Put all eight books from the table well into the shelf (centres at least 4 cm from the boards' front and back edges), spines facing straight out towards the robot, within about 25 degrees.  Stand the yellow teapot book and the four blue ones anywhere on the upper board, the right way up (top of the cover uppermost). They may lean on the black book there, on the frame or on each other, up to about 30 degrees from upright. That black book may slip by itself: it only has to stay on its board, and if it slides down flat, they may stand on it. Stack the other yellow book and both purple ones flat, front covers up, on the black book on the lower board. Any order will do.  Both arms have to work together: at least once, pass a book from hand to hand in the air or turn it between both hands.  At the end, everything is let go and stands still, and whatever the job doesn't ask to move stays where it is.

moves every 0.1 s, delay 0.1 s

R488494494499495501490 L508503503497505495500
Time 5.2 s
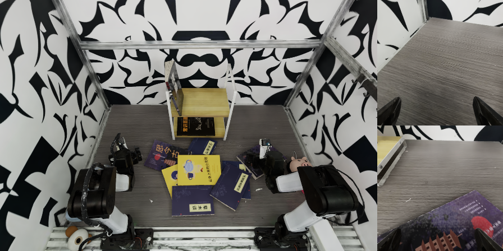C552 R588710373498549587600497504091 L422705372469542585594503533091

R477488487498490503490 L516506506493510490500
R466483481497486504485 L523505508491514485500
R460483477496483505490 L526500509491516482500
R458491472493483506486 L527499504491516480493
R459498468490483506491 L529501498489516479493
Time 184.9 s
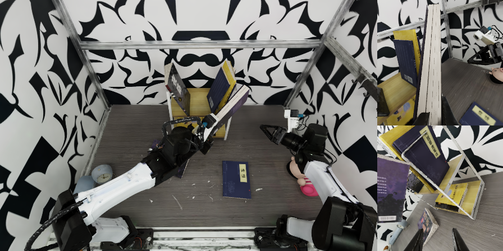C552 R577655371430514570560565547034 L524633354569512572570518431009

R475474486516497505506 L496490494495514484493
R476471485517498506507 L497488494495516483492
R480476487515499505500 L499491494496516485492
R481473485515498507500 L499488494496517485492
R482470483516499508500 L500486493497519485492
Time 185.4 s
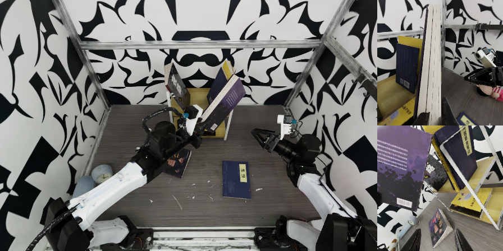C552 R565650362423500563551559562041 L518626356575501566566499425009

R485474485514499507500 L501488492498518487492
R485472482515499508505 L501487491499520487492
R486469480515498510505 L501487489499522487492
R488475483512499509500 L502491489499521490492
R489472479513498511500 L503495486498522491492
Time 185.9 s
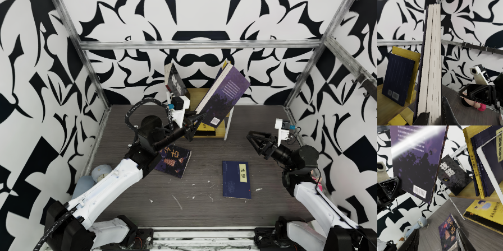C552 R556642351418484554540551576045 L513616356584486553551485415009

R489469476513498512500 L505499483497524491492
R492474480511499511500 L506504485497522494492
R493472478512498512505 L505510481496523495492
R495471476512497514505 L504513475495524495492
R496476481509498512500 L504516478496521497492
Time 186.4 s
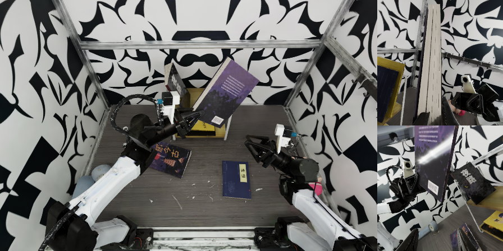C552 R550635340416469544529543585049 L512611350591475534529478407009

R498474477509497513500 L503516471495522497492
R499473476509497514500 L501515467496521498492
R499477478507497513500 L500517468495520498492
R501480483506498512505 L499516469496517499492
R504483488504499511505 L499514473497514500492
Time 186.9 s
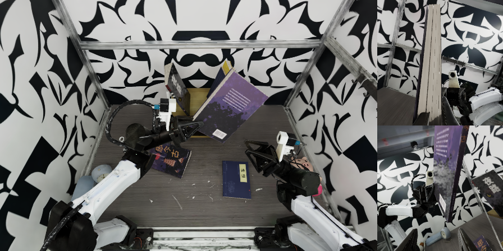C552 R548628328416456532517535592051 L512612340594470515506472404009

R504486491502499510500 L499515477497512501492
R504488494501500509500 L500516481497510502492
R504489496501500508500 L501518486496508502492
R504491498500500508500 L502519490495507503492
R503493500499500507500 L503520492495506503492
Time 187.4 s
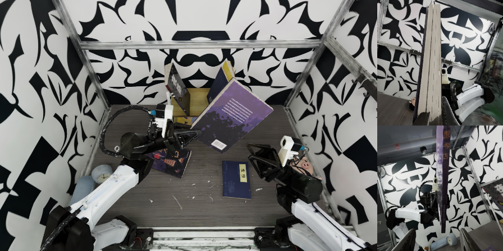C552 R548625323417450527512530594054 L510612332594468505496472404009

R503493500499500507500 L503520492495506503492
R503493500499500507500 L503520492495506503492
R503493501499501507500 L503520495495505504492
R503494503498501506500 L504518498496504504492
R504495505497502506500 L504519501496503504492
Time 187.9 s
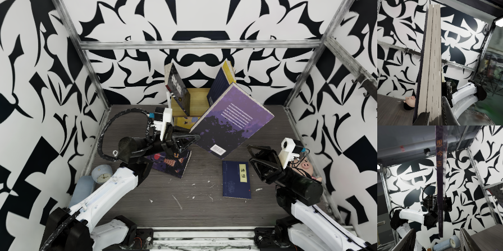C552 R547624321418448524509529595054 L509612329594467502492471405009

R504496507497502505500 L505519502496502504492
R504497508497502505500 L505520503496502504492
R503497509497502505500 L505520504495502504492
R503497507497502504500 L505517504496501504492
R502499506497501503500 L504512504497501503492
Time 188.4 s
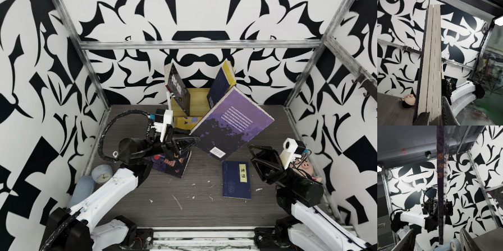C552 R548622321420445525509530595054 L509614328595468501491470405009

R501499503 L503509504497500502492
L503507504
L502505503
L501501502
hold
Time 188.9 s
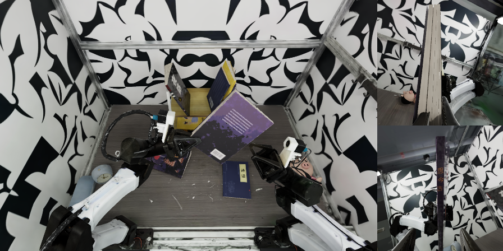C552 R549622322421444526509532594054 L510617329596470501491466406009

hold
hold
hold
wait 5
R490494503500501502500
R480487507500501504500
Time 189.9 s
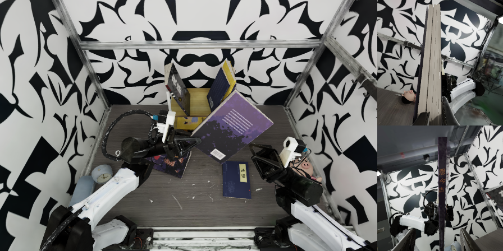C552 R548622322421444526508532594054 L510617329596471501491467406009

R473479513500502503500
R475472519501506503500
R482474518501508502500
R488481515501507501500
R496486511501507501500
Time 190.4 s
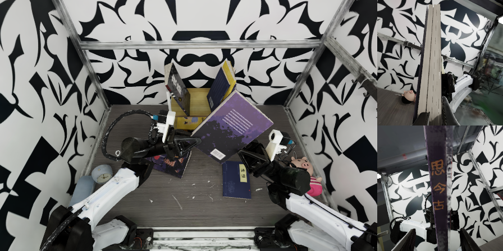C552 R537617325421443525505534594054 L510617329596471501491467406009

R499490509501505501500
R501492505501504501460
R502491503502503501460
R502490502502502501465
R502489501503502502486
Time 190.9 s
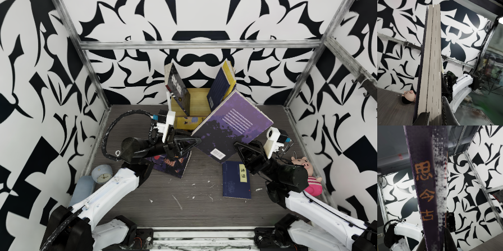C552 R536617327422444528509534594009 L510617329595470502491466406009

R502491501502502502492
R503492500502501502493
R503492500501501502493
R503493500
R503494500 L500502499
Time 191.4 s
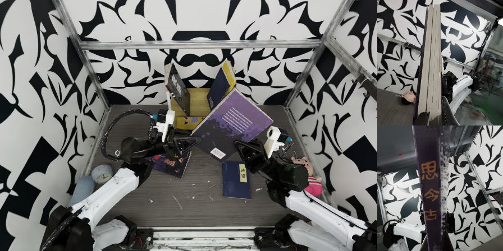C552 R536616327422444527509533594009 L510616329595470502491466406009

R503495501 L501503499
R503496500 L501503499
R503496500 L501503499
R503496500 L501503499
R503496500 L501503499
R503496500 L501503499
R502496500 L501503499
R502496500 L501503499
R502496500 L501503499
R503497500 L500503499
R503497501 L500503499
R502497500 L501503499
R502497500 L500503499
R502497500 L500503500
R502497501 L500503500
R502497500 L500503500
R502497500 L500503500
R502497500 L500503500
R502497500 L500503500
R502497500 L500503500
R502497500 L500502500500501501526
R502497500 L500502501500501501526
L501502501498501500520
R493510494502496494493 L500497503496500499500
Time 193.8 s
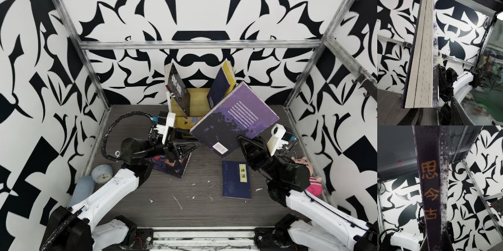C552 R539610328429437531511534593009 L510617328596471499491471405033

R488518495501495491493 L500496504495500499500
R487519495500494491493 L500497505495500499500
R487518496500494491493 L494498504495500499500
R488518496500495492493 L489500503497500499500
R490516498499496493493 L475504501
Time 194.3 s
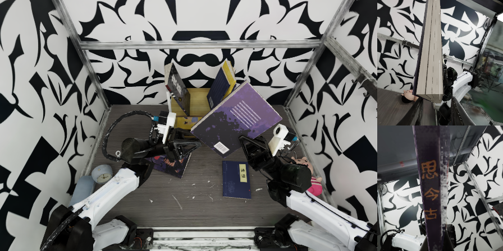C552 R538611327426439529510533594009 L510617329596471500490468406034

R493512498499497495493 L464510498
R496506499500498497493 L458513495
R499501499 L470506490501503499500
R499514504499505496493 L484512493503500503500
R499528507498510492493 L493518498504496506500
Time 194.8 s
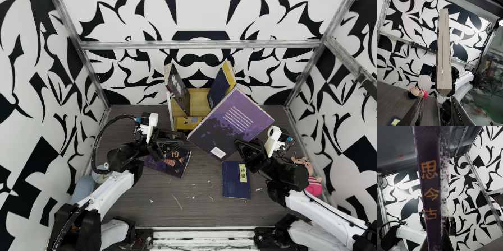C552 R536615327422444527509533594009 L497622332595470504494466406034

R499534510497512491493 L496523504504493508500
R500536512497514489493 L495530509504490510507
R500537513498515489493 L494537512504489512507
R501534511498515489493 L494539512502490512500
R502536511499515488493 L493544512503490514500
